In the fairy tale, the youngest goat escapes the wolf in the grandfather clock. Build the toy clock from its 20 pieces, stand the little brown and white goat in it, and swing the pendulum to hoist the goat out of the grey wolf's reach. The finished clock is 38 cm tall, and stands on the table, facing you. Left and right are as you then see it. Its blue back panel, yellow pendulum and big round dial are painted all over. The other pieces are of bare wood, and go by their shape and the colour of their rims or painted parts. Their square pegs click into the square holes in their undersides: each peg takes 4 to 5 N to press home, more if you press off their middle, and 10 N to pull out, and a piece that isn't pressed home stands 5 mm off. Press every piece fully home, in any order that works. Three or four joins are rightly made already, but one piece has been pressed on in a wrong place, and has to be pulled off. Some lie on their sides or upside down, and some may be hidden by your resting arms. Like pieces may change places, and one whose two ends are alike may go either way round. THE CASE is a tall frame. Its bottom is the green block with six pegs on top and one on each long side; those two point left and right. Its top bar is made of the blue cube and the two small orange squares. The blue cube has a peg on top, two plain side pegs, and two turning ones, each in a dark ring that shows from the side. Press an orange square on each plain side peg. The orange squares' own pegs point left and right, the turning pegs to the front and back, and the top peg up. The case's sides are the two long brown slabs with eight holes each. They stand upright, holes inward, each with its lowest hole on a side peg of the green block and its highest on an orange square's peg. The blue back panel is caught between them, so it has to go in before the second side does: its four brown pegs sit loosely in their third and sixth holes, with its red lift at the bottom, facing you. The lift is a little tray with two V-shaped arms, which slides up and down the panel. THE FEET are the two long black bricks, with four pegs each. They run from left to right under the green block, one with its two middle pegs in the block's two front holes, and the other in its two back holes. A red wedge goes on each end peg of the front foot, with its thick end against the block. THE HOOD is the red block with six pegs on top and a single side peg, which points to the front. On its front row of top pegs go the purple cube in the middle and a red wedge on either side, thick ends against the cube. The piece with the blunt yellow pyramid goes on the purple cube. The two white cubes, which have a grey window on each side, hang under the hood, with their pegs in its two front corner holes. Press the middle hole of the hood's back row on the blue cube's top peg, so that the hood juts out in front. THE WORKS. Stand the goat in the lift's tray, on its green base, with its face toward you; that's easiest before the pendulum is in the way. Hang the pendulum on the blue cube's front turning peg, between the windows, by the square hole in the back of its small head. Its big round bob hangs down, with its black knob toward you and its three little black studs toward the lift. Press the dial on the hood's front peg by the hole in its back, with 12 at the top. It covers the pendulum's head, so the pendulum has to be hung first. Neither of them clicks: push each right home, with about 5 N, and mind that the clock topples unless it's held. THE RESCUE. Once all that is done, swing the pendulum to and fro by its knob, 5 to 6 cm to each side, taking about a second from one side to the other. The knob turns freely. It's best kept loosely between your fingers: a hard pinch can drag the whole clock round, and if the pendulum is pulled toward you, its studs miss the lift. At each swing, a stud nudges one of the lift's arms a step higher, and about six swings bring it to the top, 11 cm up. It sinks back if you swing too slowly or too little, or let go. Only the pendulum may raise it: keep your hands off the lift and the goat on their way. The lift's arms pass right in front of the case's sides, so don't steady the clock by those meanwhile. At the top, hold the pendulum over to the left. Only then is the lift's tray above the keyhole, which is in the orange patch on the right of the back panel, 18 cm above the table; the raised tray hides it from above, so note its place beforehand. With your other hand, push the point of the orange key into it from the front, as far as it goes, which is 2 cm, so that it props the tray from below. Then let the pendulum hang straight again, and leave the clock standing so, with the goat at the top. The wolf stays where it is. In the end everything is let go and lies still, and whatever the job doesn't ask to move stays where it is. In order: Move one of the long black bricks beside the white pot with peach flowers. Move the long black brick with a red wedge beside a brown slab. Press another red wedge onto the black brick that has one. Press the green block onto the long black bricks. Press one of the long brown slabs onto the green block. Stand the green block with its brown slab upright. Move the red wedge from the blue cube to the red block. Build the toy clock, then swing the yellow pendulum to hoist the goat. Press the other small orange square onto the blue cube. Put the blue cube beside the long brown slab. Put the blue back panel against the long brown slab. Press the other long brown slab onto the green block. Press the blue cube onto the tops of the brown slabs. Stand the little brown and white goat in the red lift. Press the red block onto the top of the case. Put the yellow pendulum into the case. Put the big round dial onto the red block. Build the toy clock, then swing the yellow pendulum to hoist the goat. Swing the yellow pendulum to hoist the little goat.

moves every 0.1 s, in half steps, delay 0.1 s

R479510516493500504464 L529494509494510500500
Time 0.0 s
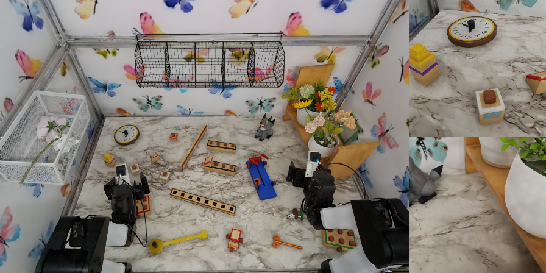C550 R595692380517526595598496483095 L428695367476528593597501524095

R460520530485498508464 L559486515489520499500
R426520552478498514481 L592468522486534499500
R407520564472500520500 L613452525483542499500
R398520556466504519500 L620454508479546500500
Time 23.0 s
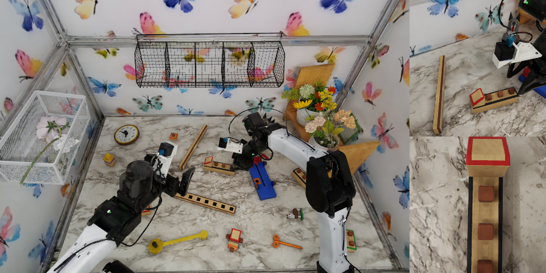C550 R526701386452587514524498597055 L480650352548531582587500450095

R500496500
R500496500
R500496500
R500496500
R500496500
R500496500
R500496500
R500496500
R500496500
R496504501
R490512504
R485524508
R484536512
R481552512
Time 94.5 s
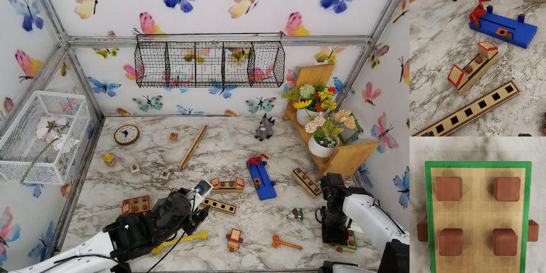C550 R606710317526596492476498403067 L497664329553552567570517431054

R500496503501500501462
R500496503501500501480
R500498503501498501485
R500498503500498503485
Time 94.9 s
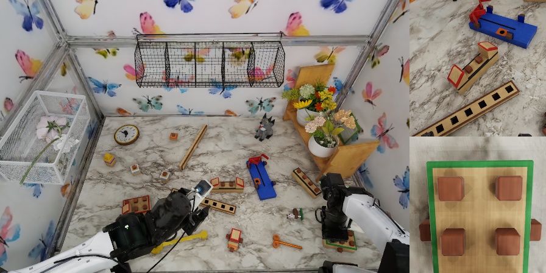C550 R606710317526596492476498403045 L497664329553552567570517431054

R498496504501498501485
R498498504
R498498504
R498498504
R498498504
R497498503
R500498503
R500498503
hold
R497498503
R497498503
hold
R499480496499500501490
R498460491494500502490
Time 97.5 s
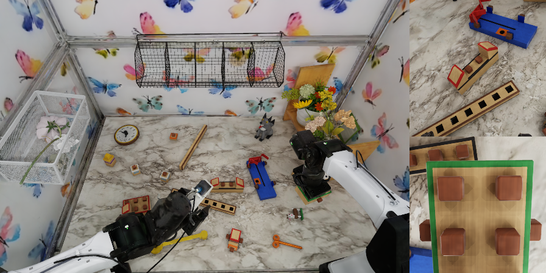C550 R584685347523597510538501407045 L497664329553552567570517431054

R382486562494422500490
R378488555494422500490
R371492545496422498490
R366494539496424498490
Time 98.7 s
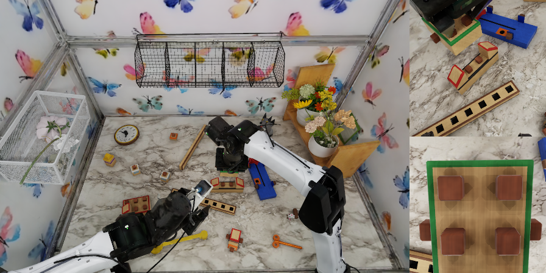C550 R521682368503596529600499493045 L497664329553552567570517431054

R499544490496492498490
R500532492497494500490
R499504501502496506490
R502490506504498507490
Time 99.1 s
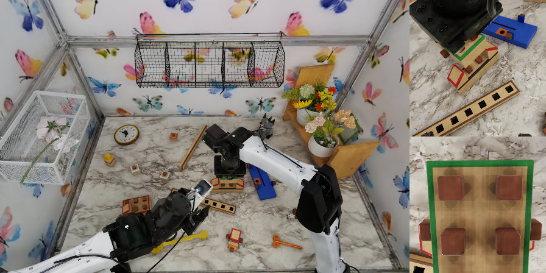C550 R522689366506597525600495498045 L497664329553552567570517431054

R504488504504498507490
R500486503504498507490
R497484503504500510490
R496484501504500510490
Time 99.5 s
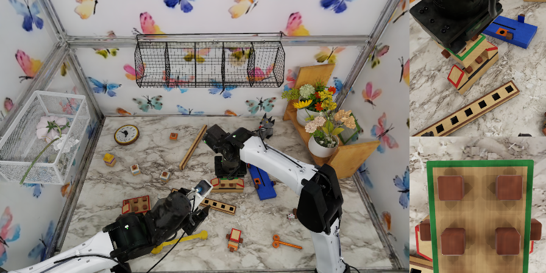C550 R522690366506597525600494499045 L497664329553552567570517431054

R494484500505500509490
R496484501504500507490
R496484501504500507490
R496484501504500507490
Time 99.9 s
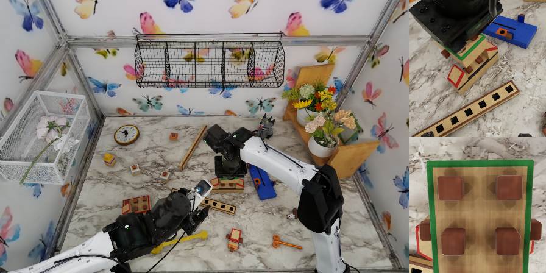C550 R522690366505597525600495499045 L497664329553552567570517431054

R496484501504500507490
R496484501504500507490
R496484501504500507490
R496486501504500507490
R496490501502500506490
hold
R499504501
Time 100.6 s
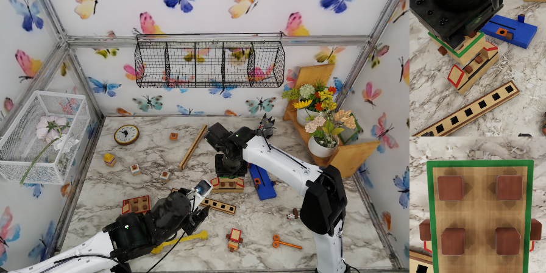C550 R522688366503596527600498499045 L497664329553552567570517431054

R499504501
R499504501
R499504501
R499504501
R499504501
R499504501
R500504500
R500504500
R501504499
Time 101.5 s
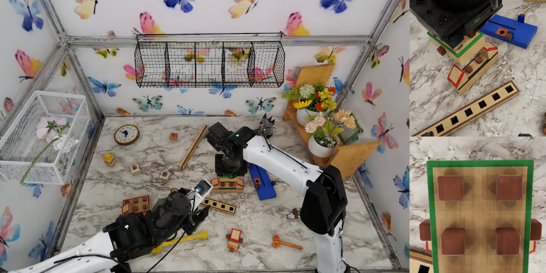C550 R522688367502596527600498499045 L497664329553552567570517431054

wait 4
R501506501
R501508501
R501512501
R500512503503502500490
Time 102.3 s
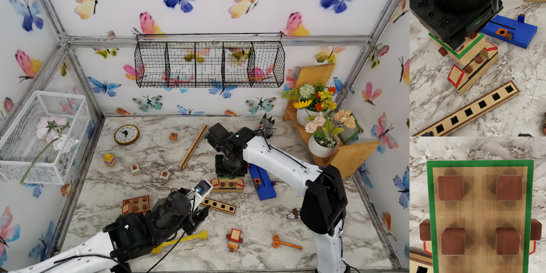C550 R522689367502596526600498499045 L497664329553552567570517431054

R500512503
R498510504
R497506505
R498504507
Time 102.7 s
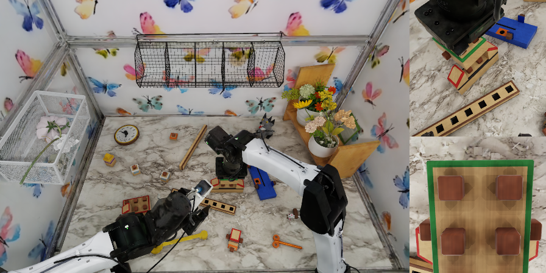C550 R522692366503597526600497498045 L497664329553552567570517431054

R500500506
R501498504
R500494503
R500494503
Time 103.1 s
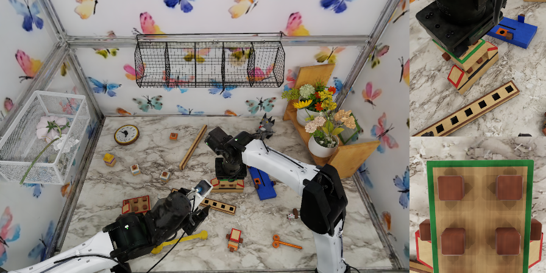C550 R522693367502596527600498498045 L497664329553552567570517431054

R500494503
R501494501
R501494501
R501494501
R501494501
R501494501
R501494501
R501494501
R501496501
hold
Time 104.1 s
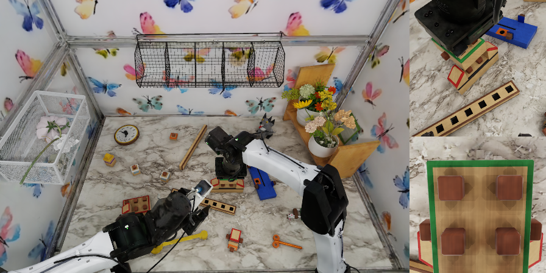C550 R522692367502596527600499498045 L497664329553552567570517431054

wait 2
R501504501
R500510500
R499514501
R497516500
R497516503
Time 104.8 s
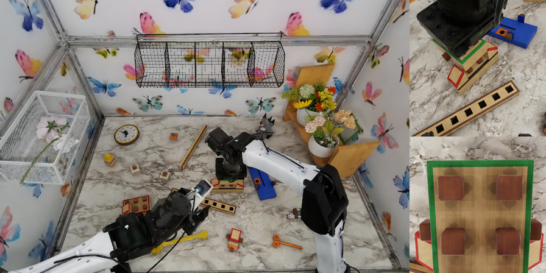C550 R522693367502596527600498498045 L497664329553552567570517431054

R499520501
R500522500
R499522501
R499514501
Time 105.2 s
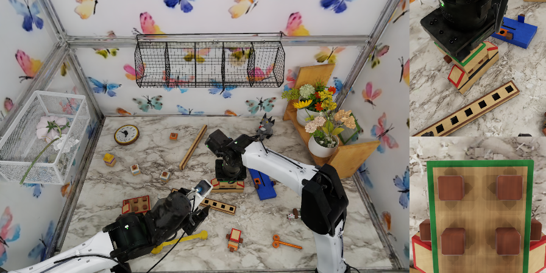C550 R522696367502596527600498498045 L497664329553552567570517431054

R497508503
R499506501
R499506501
R500506500
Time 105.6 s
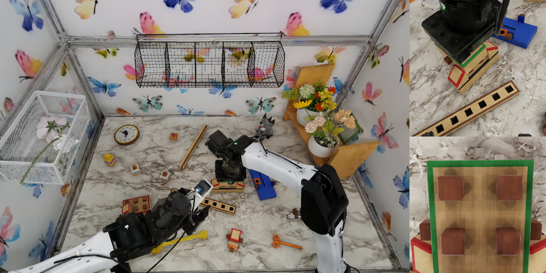C550 R522697367502596528600499498045 L497664329553552567570517431054

R500506500
R500506500
R500506500
R500506500
R500506500
R499504501
R499504501
R500504500
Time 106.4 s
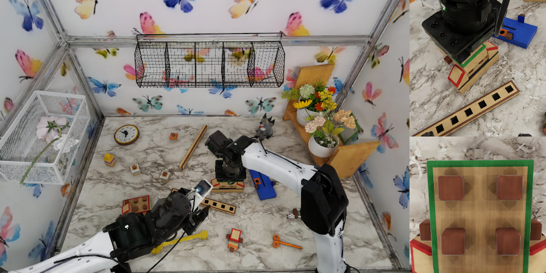C550 R522697367502596528600499497045 L497664329553552567571517431054

R499504499
R499504499
R499506499
R499506499
R499508499
R499510496
R499508496
R499506496
R497502497
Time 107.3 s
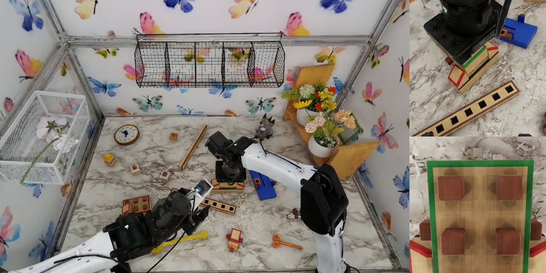C550 R522698367502596528600498497045 L497664329553552567570517431054

R497502497
R497502497
R497502497
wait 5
R500504500
R500504500
R500506500
R500506500
R500508500
R500508500
R499510501
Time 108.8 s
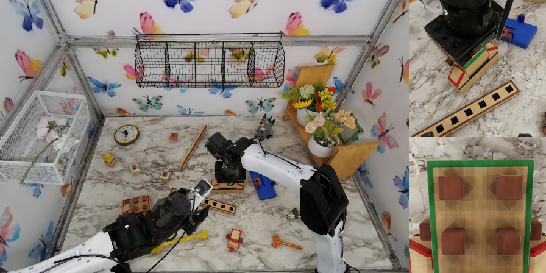C550 R522698367503596528600498497045 L497664329553552567571517431054

R499510501
R499510501
R499510501
R499508501
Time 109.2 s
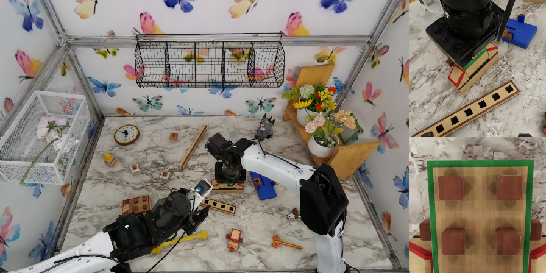C550 R522699367502596528600498497045 L497664329553552567571517431054

R499506501
R500506500
R500506500
R500506500
R500504500
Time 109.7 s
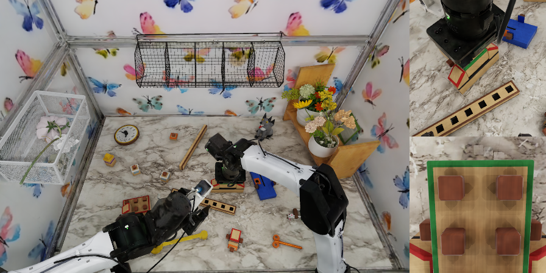C550 R522699367502596528600498497045 L497664329553552567571517431054

R499504501
R500504500
hold
R500504500
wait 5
R505526490493500498490
R511548482486500494490
R516564470479500492490
R522580459472500487490
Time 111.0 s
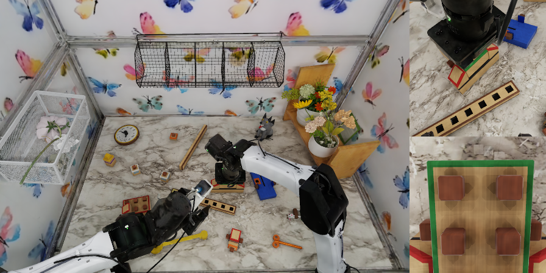C550 R522700367502596528600498497045 L497664329553552567571517431054

R530594447466500482490
R536606436459498481490
R535602437460498479490
R535602440460498479490
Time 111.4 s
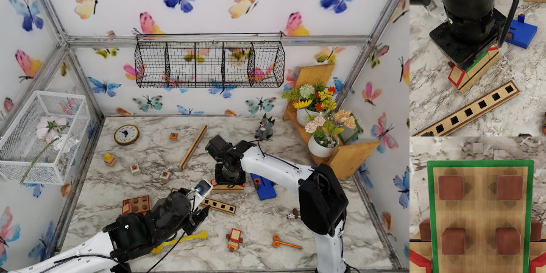C550 R522701367502596528600499497045 L497664329553552567571517431054

R535602440460498479490
R535602440461498481490
R525572459474500486490
R514544480484500491490
R506520495493500495490
R498496504501500501490
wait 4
R507490496499500499490
R515482487497500497490
R522464486496500496490
R528446483496502496490
R551432482496510496490
R571420480499518499490
R599416482504530502490
R622422477504542502490
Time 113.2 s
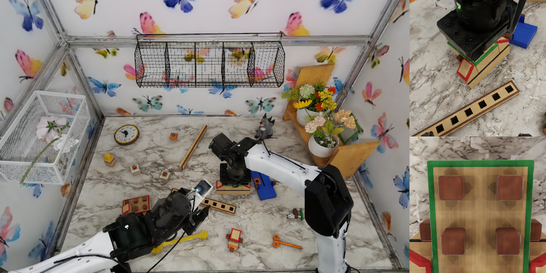C550 R529696364506597525600496493045 L497664329553552567571517431054

R635440471503550500490
R638454471501554499490
R633466475503556497490
R629470476504560499490
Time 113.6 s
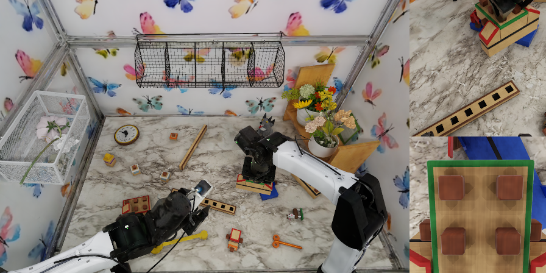C550 R548688361510597524595497470045 L497664329553552567571517431054

R621476483506560500490
R617482490507562499490
R610490501507562499490
R606496510507562499490
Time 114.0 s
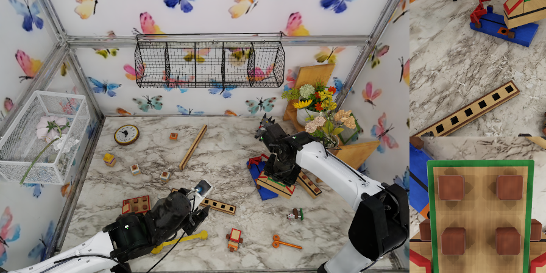C550 R567687359516596521581499442045 L497664329553552567571517431054

R601510520510560499490
R598520526511560501490
R580534520510550499490
R564544515506542498490
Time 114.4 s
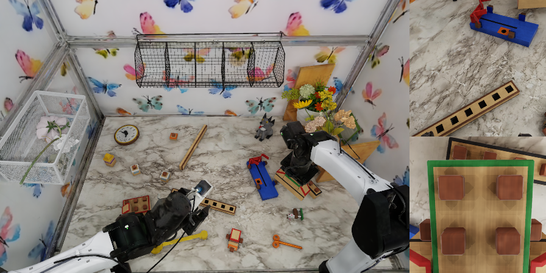C550 R583689361521596517560501420045 L497664329553552567571517431054

R541548501499526496490
R523546490493514495490
R512528489496508496490
R509512495499506496490
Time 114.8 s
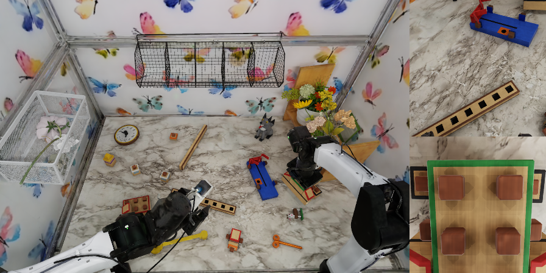C550 R588697361523596513549500413045 L497664329553552567571517431054

R500488506
R491470511
R492470509
R497474505
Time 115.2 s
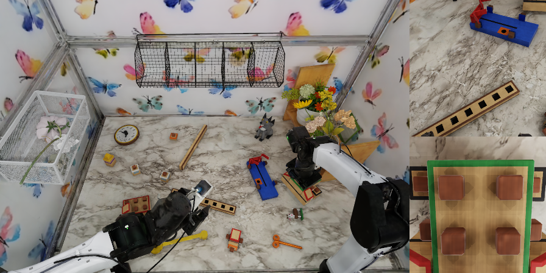C550 R587696362523596513548501412045 L497664329553552567571517431054

R504488496498502494490
R509492492495502494490
R509492495498502494490
R507492496498502494490
